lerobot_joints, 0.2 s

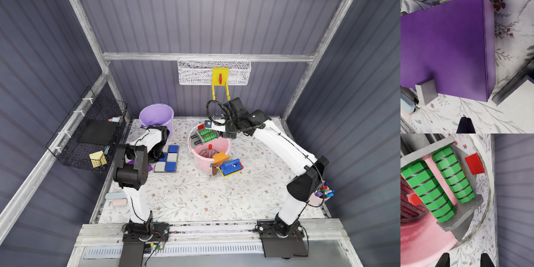R joints 37 102 108 -57 7 -57, 386 -49 288, 57 28 -77, 82 -9 57, 28. L joints -9 110 80 -71 -26 -40, 318 333 88, -11 46 -88, 46 -76 -46, 0. Camera -141 71 878, 64 -2 -76, -2 -100 1
{"right_j1.pos": 36.8, "right_j2.pos": 101.9, "right_j3.pos": 107.8, "right_j4.pos": -57.3, "right_j5.pos": 7.0, "right_j6.pos": -57.2, "right_grip.pos": 30, "left_j1.pos": -9.0, "left_j2.pos": 109.8, "left_j3.pos": 80.2, "left_j4.pos": -71.3, "left_j5.pos": -25.8, "left_j6.pos": -40.2, "left_grip.pos": 0}

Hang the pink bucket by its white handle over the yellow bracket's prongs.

{"right_j1.pos": 39.2, "right_j2.pos": 108.5, "right_j3.pos": 114.9, "right_j4.pos": -56.6, "right_j5.pos": 10.8, "right_j6.pos": -65.3, "right_grip.pos": 31, "left_j1.pos": -8.6, "left_j2.pos": 109.2, "left_j3.pos": 81.2, "left_j4.pos": -72.2, "left_j5.pos": -30.1, "left_j6.pos": -40.1, "left_grip.pos": 0}
